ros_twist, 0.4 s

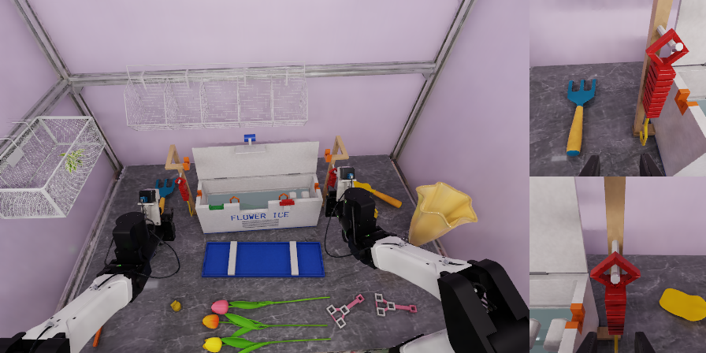R 439 -222 178, 95 1 -31, 1 -100 0, 30. L 394 277 169, 93 -6 -36, -7 -100 -1, 31. Camera -62 11 809, 67 -3 -74, -5 -100 -1

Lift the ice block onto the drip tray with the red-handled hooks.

right_twist: {linear: {x: 0.000, y: 0.000, z: 0.000}, angular: {x: 0.00, y: 0.00, z: 0.00}}
right_gripper: {position: 0.031}
left_twist: {linear: {x: 0.015, y: -0.081, z: 0.006}, angular: {x: -0.01, y: -0.01, z: -0.01}}
left_gripper: {position: 0.031}
